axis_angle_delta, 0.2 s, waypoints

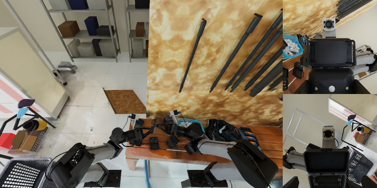R 224 -27 237, 20 97 12, 48 1 -88, 87. L 204 25 232, 22 -97 12, -49 -1 87, 61. Camera -79 67 854, 67 1 -74, 0 -100 -2

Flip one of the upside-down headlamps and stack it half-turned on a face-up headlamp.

right position: 0.2 1.0 0.4; rotation: 0.89 -0.43 -0.11 0.9; gripper: 8.7
left position: 0.0 0.0 0.0; gripper: 5.1
